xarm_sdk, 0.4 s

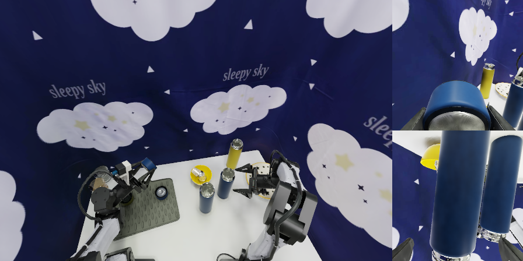R 301 -221 177, 25 89 -39, -97 23 -11, 91. L 310 167 271, 74 -66 14, -67 -74 7, 65. Camera -59 -38 865, 70 0 -72, 0 -100 0
right.set_servo_cartesian([300.8, -220.9, 177.3, -164.4, 66.2, -89.1])
right.set_gripper_position(843)
left.set_servo_cartesian([309.9, 167.3, 271.3, 25.0, -80.9, 113.0])
left.set_gripper_position(598)

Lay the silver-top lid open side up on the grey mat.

right.set_servo_cartesian([297.6, -198.1, 249.9, -131.2, 51.3, -53.0])
right.set_gripper_position(849)
left.set_servo_cartesian([309.9, 167.2, 271.5, 25.0, -80.9, 113.0])
left.set_gripper_position(224)
